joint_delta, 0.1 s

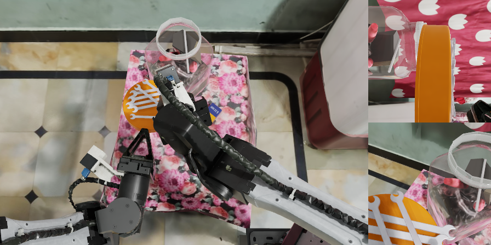R joints 55 77 56 -14 27 16, 288 0 308, 79 34 -52, 41 -91 2, 29. L joints -74 83 15 64 -66 -93, 223 54 258, 99 -14 -3, 3 -2 100, 19. Camera 32 -37 919, 32 1 -95, 0 -100 -1

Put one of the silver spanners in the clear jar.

R497503470549496494499 L500500500500500500481
